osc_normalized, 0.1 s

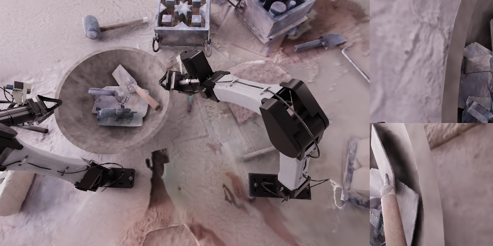R 355 103 99, 24 72 -65, 16 -69 -70, 79. L 247 530 100, 55 -45 -70, 22 -73 64, 76. Camera 19 12 762, 27 3 -96, 5 -100 -2

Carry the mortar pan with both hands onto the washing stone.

[0.000, 0.000, 0.000, 0.000, 0.000, 0.000, -0.73, -0.002, 0.003, 0.000, 0.000, 0.000, 0.007, -0.66]
